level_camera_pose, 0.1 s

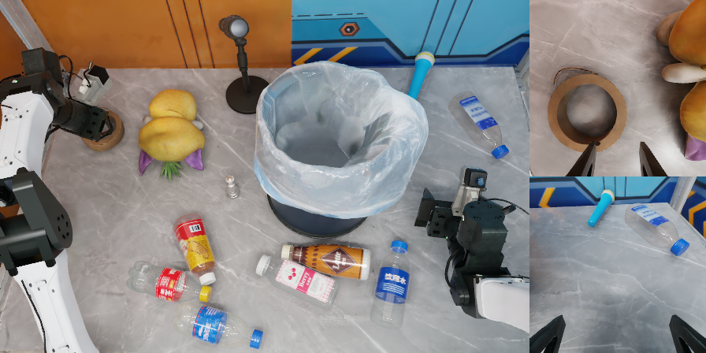R 324 787 374, 14 45 88, 99 0 -15, 93. L -401 778 559, 14 92 37, 93 1 -38, 38. Camera 854, -4 88 48, 100 5 0
R581697344514545588599500485093 L400695390514592537593501462038

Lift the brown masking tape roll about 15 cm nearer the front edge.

L401694389517592536592499461037
